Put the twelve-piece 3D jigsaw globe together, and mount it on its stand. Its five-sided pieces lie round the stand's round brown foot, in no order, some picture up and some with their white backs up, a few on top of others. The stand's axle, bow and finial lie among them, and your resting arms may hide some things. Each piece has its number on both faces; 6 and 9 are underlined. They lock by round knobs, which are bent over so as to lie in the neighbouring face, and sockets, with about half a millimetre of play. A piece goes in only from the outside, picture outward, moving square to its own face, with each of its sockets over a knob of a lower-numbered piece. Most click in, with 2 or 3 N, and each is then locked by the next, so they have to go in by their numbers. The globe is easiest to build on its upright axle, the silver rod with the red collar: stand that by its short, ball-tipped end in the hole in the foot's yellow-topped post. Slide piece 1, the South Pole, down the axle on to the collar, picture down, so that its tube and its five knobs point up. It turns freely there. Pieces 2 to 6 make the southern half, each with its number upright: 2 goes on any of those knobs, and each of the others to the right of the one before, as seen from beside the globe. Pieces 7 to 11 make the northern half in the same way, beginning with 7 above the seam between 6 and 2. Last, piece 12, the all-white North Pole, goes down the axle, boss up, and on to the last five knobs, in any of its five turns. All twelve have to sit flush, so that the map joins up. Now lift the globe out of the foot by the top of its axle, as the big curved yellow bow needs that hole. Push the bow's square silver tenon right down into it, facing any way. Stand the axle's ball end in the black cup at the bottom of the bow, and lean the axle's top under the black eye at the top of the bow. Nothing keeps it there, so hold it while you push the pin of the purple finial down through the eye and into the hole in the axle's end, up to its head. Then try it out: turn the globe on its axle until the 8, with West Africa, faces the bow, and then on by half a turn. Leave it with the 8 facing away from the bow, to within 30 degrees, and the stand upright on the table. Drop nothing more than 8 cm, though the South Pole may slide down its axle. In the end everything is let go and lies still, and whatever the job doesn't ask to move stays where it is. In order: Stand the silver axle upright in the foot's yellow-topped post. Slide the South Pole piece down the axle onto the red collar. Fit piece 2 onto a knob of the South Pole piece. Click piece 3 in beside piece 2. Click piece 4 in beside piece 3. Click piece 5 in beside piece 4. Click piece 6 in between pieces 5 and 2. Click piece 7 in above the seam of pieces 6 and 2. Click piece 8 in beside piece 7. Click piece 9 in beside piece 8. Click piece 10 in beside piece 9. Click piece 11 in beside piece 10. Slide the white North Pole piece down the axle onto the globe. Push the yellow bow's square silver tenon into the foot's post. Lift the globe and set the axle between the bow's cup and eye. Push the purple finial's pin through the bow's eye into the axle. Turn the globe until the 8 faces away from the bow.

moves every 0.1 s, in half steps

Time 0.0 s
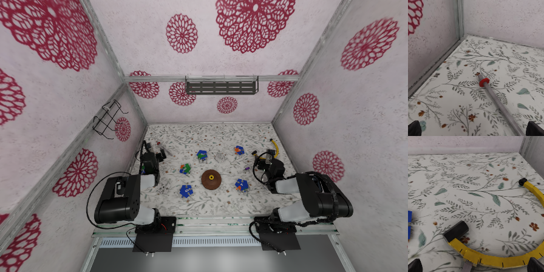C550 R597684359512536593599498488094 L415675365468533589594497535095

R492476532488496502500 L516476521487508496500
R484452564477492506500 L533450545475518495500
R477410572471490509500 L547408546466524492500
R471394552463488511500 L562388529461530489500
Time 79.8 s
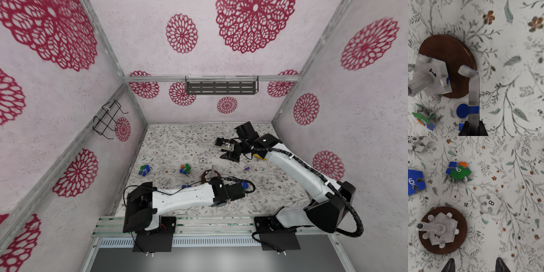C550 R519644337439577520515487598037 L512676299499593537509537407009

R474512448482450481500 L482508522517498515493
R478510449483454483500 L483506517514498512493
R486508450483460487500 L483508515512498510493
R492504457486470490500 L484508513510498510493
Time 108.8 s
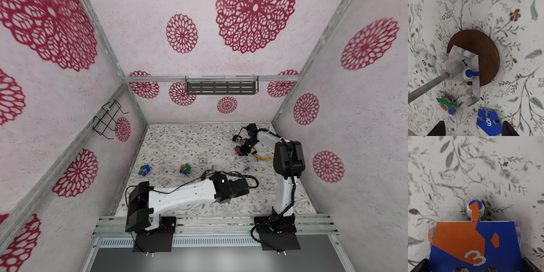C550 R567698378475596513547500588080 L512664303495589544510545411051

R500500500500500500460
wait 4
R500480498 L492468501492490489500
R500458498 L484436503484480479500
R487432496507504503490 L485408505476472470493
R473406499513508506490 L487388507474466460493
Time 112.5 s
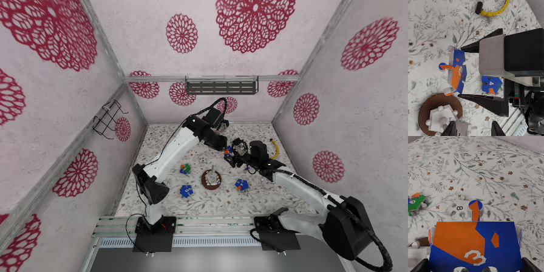C550 R534658347436552556570510571080 L524633340555582512570462440033

R494436511523502512490 L518464511503502481500
R496438511523502512490 L516464509503502483500
R496438513522502510490 L516466509503502483500
R496438513522502510490 L514466510503502483500
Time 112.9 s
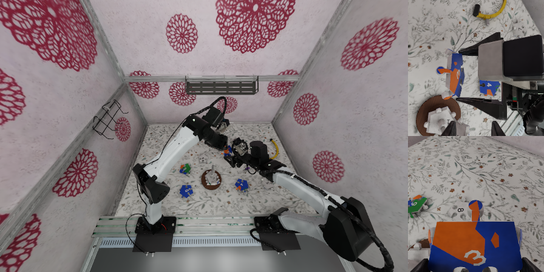C550 R533656347435550557570510571080 L525631340558581512569460439033

R496442513520502510490 L512472508504502487500
R498456513516502507490 L509482504502500491500
R498474511509500504490 L508490500
R500488508 L504496499
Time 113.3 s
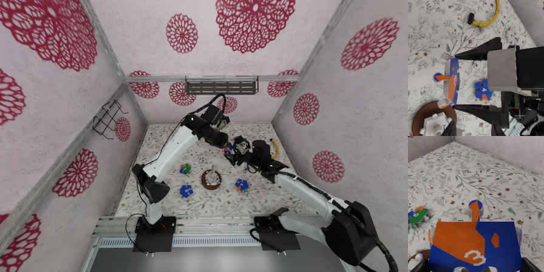C550 R533651348433544560570507571080 L526629341561578512567457439033

R501492506
R501494504
R501496504
hold
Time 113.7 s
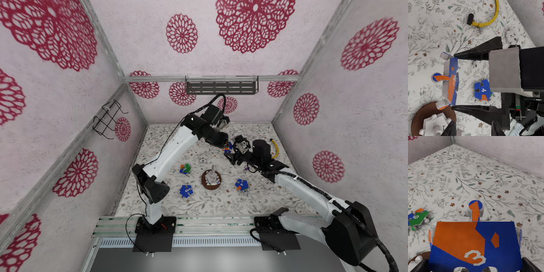C550 R533650349433543561570507572080 L527628341562578512567457439033

hold
R500506498
R500506500
R500506500
R500506500
R500506500
R500506500
R500504500
hold
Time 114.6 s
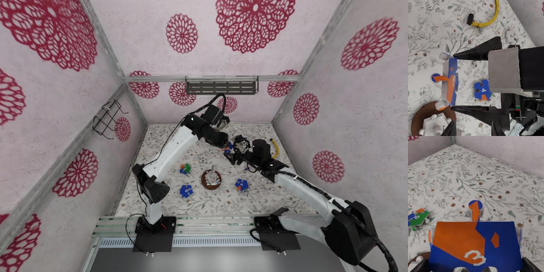C550 R532650349433543561569507572080 L527628341562578512567457439033

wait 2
L491522518500500498500
L486540531
L482550536
L487530527503502495500
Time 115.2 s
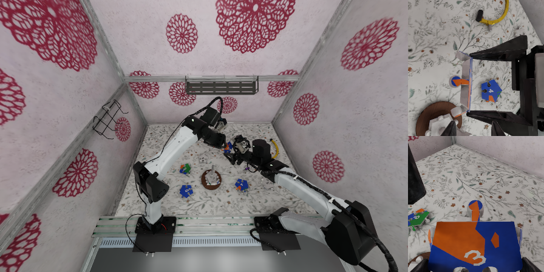C550 R532650349433543560569507572080 L524635345560579512569457442033

L499512516506506491500
L506506509506508491500
L513504502504508491500
L514502499505506493500
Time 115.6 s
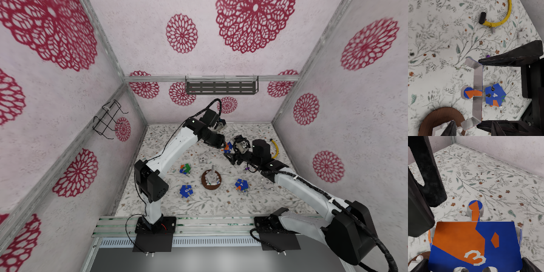C550 R532650349433543560569507572080 L525639348561578513568456441033

L518504497505506493500
L513504493503506495500
L511504496501506496500
L513504493501506496500
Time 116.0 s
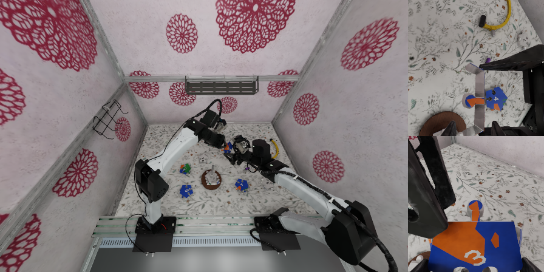C550 R532650349433543560569507572080 L526640349562577514568456441033

L513506493501506496500
L515512493
L517516491
L517514491
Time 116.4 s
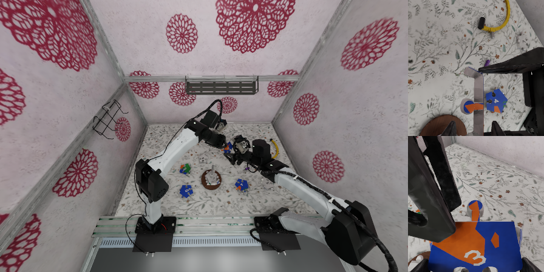C550 R532650349433543560569507572080 L527641349563577514567457440033

L513512492
L509510492
L507510493
L506512491
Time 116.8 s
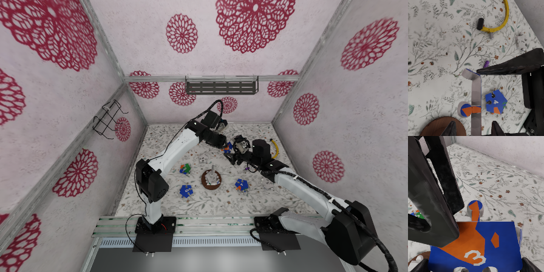C550 R532650349433543560569507572080 L528641349563576515566457439033

L506510491
L505506493
L503500495
hold
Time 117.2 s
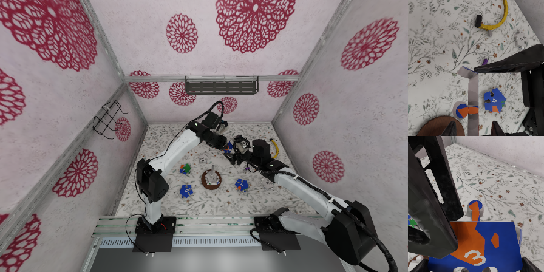C550 R532650349433543560569507572080 L528642348564576513565456439033

hold
hold
L498500500498500502468
L498500500500500502468
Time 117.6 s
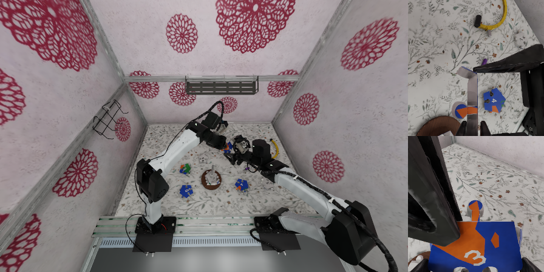C550 R532650349433543560569507572080 L528642348564576513565455439013

L498500500500500502487
L500500500500500500493
L500500500500500500493
L500500500500500500493
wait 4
R502500500500502500515
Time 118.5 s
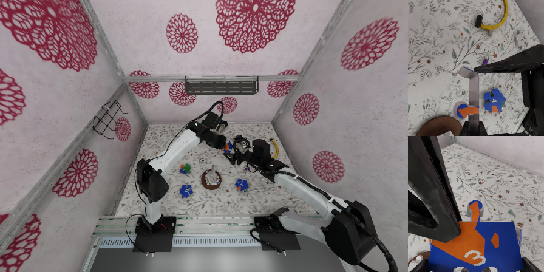C550 R532650349433543560569507572080 L528642348563576513566455439008

R502500500500502500515
R502500500500502500514
hold
hold
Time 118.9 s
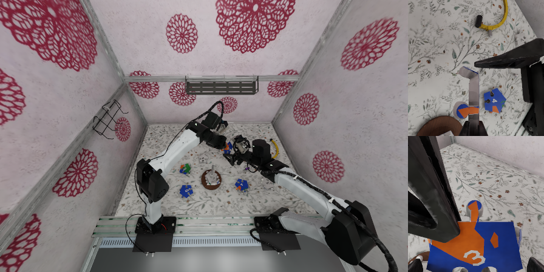C550 R532650349433543561569507572093 L528642348563576513566456439008

hold
R513494492
R525488483
R532482474
R535484467
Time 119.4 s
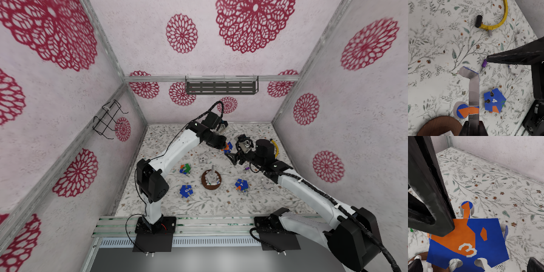C550 R536646348434541563571506570093 L528642348563576513566456439009

R531494460496496499500
R528502456493494497500
R501510461482494493482 L471500509501494504493
R471516465473492489482 L443502519501486508493
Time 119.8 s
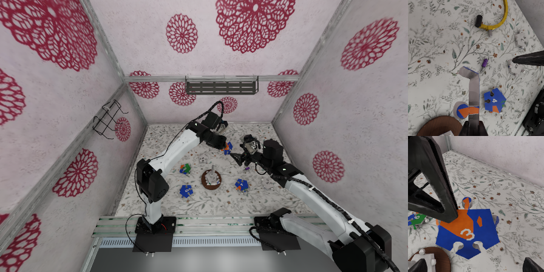C550 R539642344435542563571506570081 L528643348563576513566456439009

R452514472467492486490 L417502526502480512493
R462512481473496489500 L423496523504482511493
R470516479471502487480 L414484520508480513493
R469522475468504484480 L411482515511480514493
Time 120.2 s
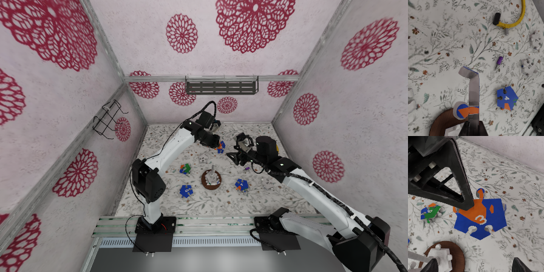C550 R532640341435551556569509572061 L518645352558580516572458445009

R458516473466504480490 L401488513509478517493
R457512467467504478480 L389490515510476519493
R464516460469506473480 L386494513510476519493
R469520455468508471489 L389496507508476519493
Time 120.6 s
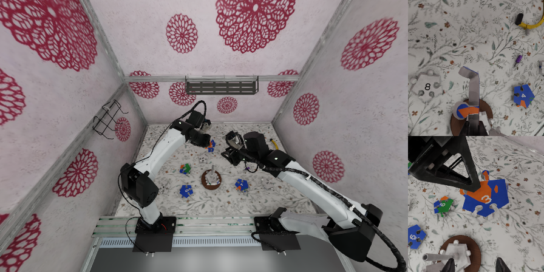C550 R522637336438562549568511573037 L504645354551583524580465452009

R475528452472508469500 L389498503506476521493
R479534451473508466500 L390498498506476521493
R484538448475508464500 L389500496506476521493
R486550448479508463500 L388504490504476522493
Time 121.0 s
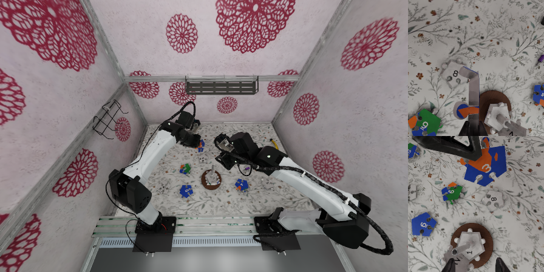C550 R515637329447573542568508573037 L490645354541586529587472460009

R488558447483508463500 L390502488504476524493
R493566450485508464500 L395504485504476522493
R502554467489508472500 L420502487503482518493
R509536484492510481500 L428502485501484516493
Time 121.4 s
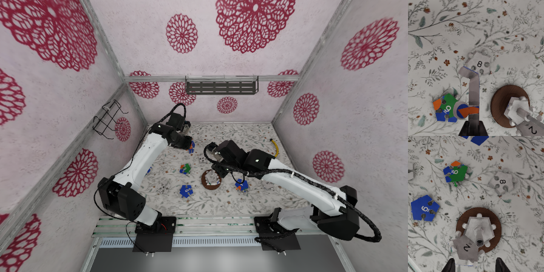C550 R511644322457582538569502572037 L477646353532589533592478468009

R515520495495508487500 L437502487501486516493
R512514498496506491500 L438504485501486516493
R507514497497504493500 L442502484501486514493
R507516495497504493500 L448500485502488512493
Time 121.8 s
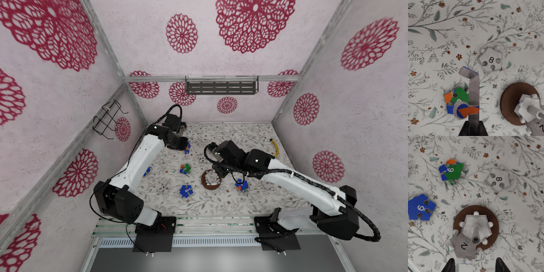C550 R512644322459582539570501571037 L472647351528590534594482471009

R507516495495502493500 L453500486502488512493
R505516495495502493500 L457500488502490512493
R506512497497502494500 L459500489500490512493
R502504498 L459500489500490510493
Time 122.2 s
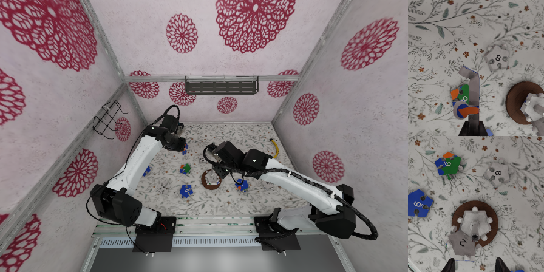C550 R513646322463585538571500570037 L468647351524590535595484474009

L459502489500490510493
L465500488501492508493
L471498489501492508493
L476498490501494508493
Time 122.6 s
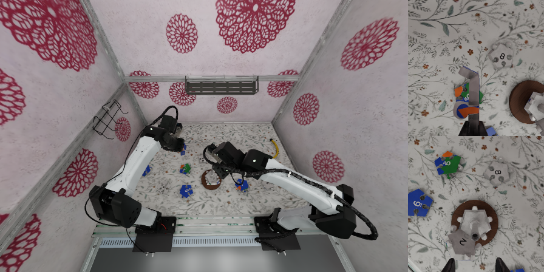C550 R513646321463585538572500570037 L466647350523591535596485475009

L477498494501494508493
L478498494501494508493
L478498494501494506493
L480498493501494506493
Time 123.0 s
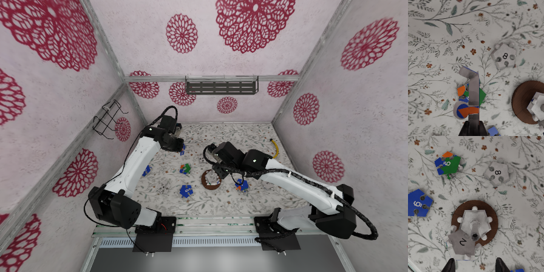C550 R513646321463585538572500570037 L465647350521591536596487476009

L487498494
L493500497
hold
hold
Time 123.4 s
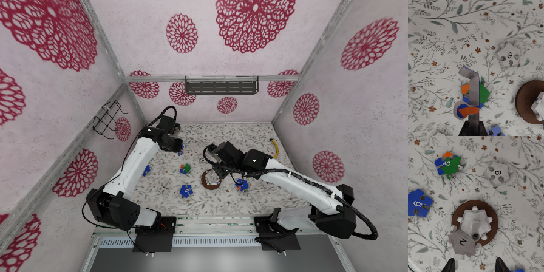C550 R513646321463585538572500570037 L463647349519591537597489477009

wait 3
R496512509
R491524516
R488530521
R489534518
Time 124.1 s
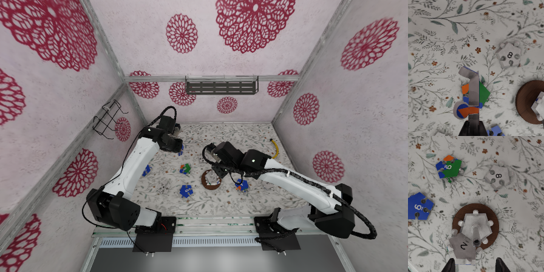C550 R511647322462584539572500570037 L463647349519591536597489477009

R491538516
R493536516
R493536516
R493538516
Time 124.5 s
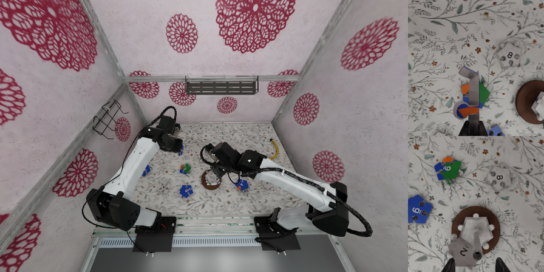C550 R510649324462584539572500570037 L463647349519591536597489478009

R494538513
R495536515
R496532513
R498528511
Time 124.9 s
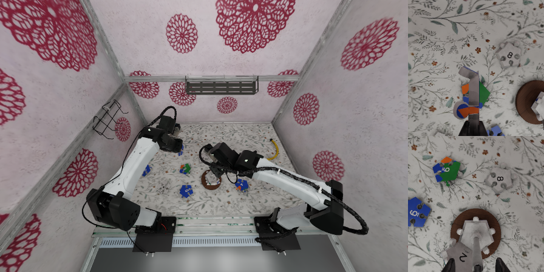C550 R509651325462584539572500569037 L463647349519591536597489478008

R501526506
R503524506
R503524506
R503524506
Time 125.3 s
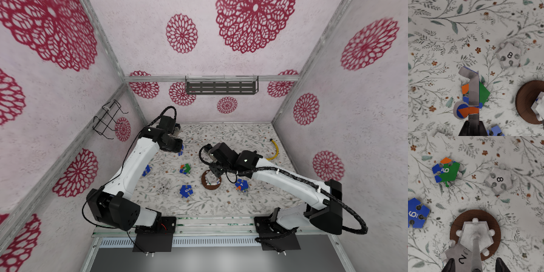C550 R509652326462584540572500569037 L463647349519591536597489478008

R502522502
R500514500
R498504498
hold
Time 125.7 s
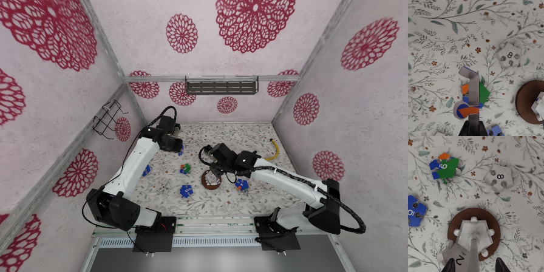C550 R509655326463584538571500570037 L463647349519591536597489478008

hold
hold
R500500500500500502464
R500500500500500502464
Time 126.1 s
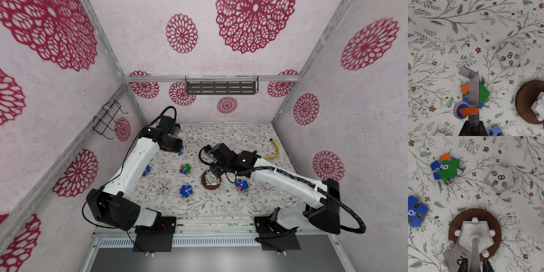C550 R509654326462584538571500570014 L463647349519591536597489478008

R502500500500500500486
R502500500500500500492
R502500500500500500492
R502500500500500500492
R500500498500516500492
R499500496500530500492
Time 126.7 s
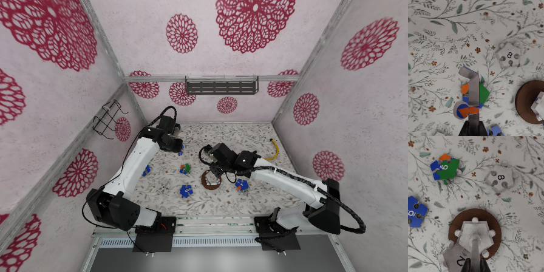C550 R509655326462584538571500570009 L463647349519591536597489478008

R502500498500544500492
R502500500500554500492
R502500502498558500492
R502500502498560500492
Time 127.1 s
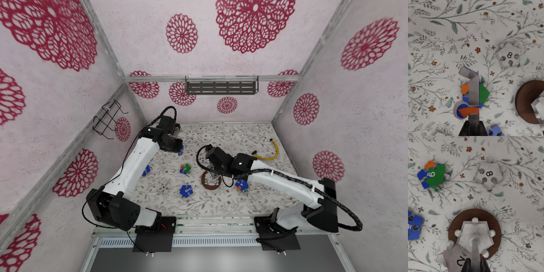C550 R509654326472584547586500552009 L463647349519591536597489478008

R504500501498562500492
R504500501498562500492
R504500501498562500492
R506500499498562502492
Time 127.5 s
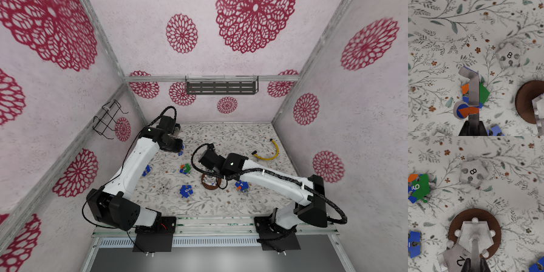C550 R509654326486585552596499527009 L463647349519591536597489478008

R506500499500562502492
R507500497500562502492
R507500497500562502492
R507500495500562502492
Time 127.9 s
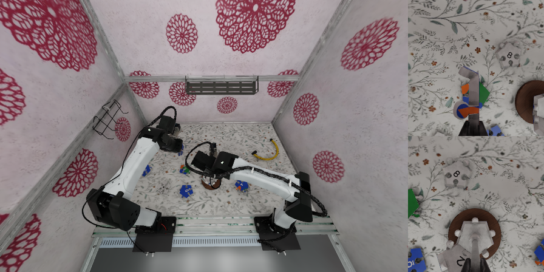C550 R509654326499585553600499504009 L463647349519591536597489478008

R505500495502548502492
R505500493502532500492
R505500493502518500492
R503500493502512500492
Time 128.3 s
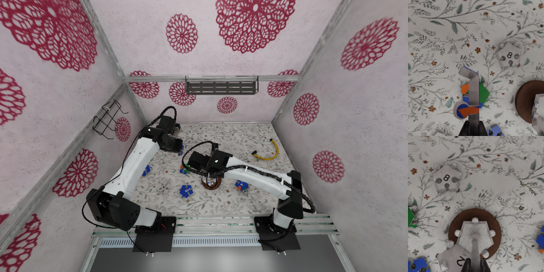C550 R510654326507585553599500486009 L463647349519591536597489478008

R501500494502508498492
R499500494502506498492
R499500494
hold
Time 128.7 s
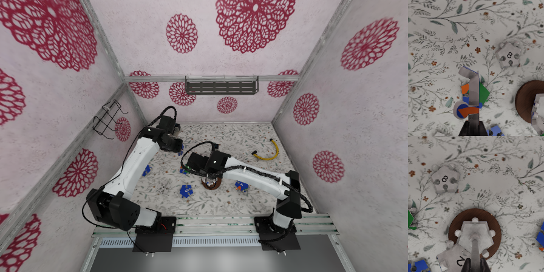C550 R510655326509584553599500483009 L463647349519591536597489478008

hold
hold
hold
hold
R500500498500498498522
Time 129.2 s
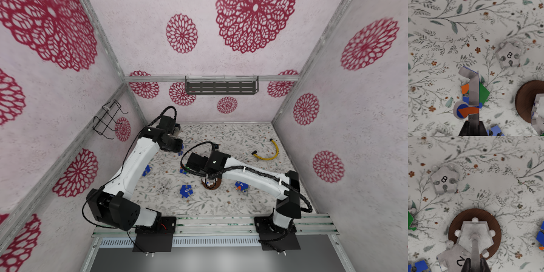C550 R510655326510584553598500483011 L463647349519591536597489478008

R500500500500498498522
R502500500500498498517
R504496501
R505494503
